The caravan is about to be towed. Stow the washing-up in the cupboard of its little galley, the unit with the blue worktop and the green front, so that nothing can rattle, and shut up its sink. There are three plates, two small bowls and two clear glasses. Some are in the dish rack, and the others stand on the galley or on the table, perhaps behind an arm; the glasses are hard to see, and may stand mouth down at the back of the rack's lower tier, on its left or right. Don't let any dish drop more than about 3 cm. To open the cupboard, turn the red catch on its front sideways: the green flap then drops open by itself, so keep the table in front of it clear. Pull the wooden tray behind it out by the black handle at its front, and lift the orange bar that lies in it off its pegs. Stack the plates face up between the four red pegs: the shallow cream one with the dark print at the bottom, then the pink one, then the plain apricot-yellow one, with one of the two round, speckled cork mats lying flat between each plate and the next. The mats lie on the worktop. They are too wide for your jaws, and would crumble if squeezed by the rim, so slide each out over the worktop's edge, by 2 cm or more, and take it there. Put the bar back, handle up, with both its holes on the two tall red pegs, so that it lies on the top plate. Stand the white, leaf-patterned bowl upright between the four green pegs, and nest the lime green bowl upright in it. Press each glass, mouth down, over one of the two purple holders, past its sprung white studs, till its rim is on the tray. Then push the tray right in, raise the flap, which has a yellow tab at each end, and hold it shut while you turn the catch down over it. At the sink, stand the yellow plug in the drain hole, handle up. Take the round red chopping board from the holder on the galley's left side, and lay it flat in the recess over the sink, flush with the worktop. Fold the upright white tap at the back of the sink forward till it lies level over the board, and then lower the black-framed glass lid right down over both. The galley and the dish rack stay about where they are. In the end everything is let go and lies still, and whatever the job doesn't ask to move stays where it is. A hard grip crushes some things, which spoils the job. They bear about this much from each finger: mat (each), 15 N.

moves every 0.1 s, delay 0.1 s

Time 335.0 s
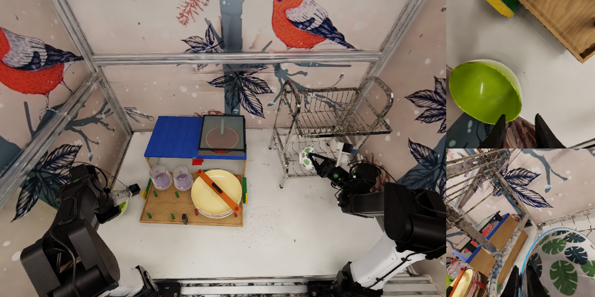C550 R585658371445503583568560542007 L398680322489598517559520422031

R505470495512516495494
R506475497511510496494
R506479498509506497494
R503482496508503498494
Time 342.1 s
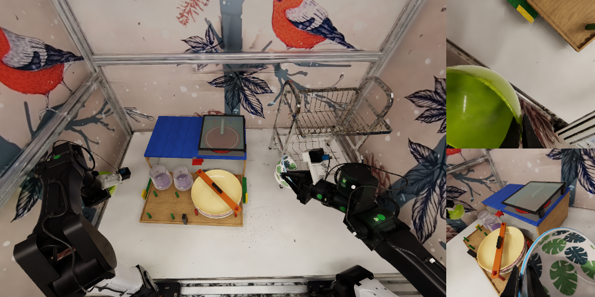C550 R544634332430532564571528564007 L394662327490598515558518421004

R472492505501492492494 L500490506
R472493505501492492494 L499492505
R468494504502491492494 L499493505
R457492503502488491494 L498493506
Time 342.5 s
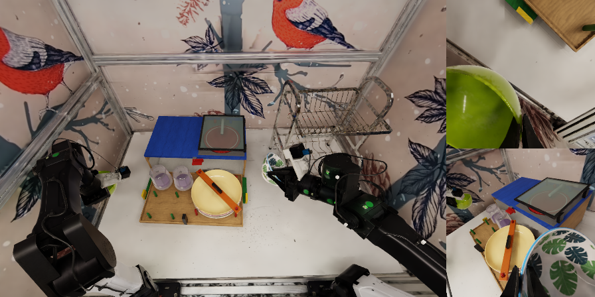C550 R532632332426538555565522573007 L395661327491598515558517421004

R468493503502491493494 L498493506
R469495503502491493494 L498494505
R467497502503491492494 L499496503
R456498500503488491494 L499498501
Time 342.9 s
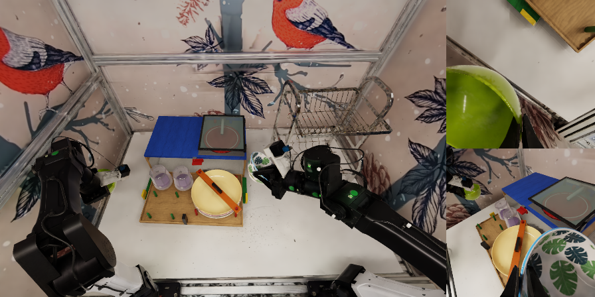C550 R522631332423542548559517579007 L394660328490598516558519421004

R466499500503491493494
R468501500503491493494
R467502500504491493494
R457502498504489492494
